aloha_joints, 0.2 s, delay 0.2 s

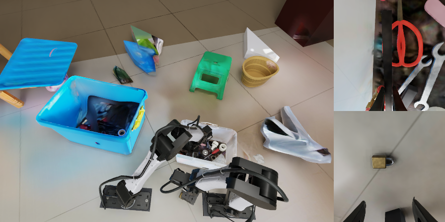R joints 71 91 25 -26 1 6, 59 -65 89, 1 -2 -100, 90 -43 1, 62. L joints -47 139 89 -46 -12 -44, 298 -36 49, 9 22 -97, -4 -97 -23, 9. Camera -107 45 1030, 57 4 -82, 7 -100 0
[-0.821, 2.425, 1.548, -0.799, -0.213, -0.774, 0.10, 1.233, 1.580, 0.442, -0.457, 0.017, 0.113, 0.67]

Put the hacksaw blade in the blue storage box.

[-0.829, 2.185, 1.723, -1.111, -0.181, -0.725, 0.01, 1.232, 1.534, 0.458, -0.500, 0.015, 0.113, 0.68]
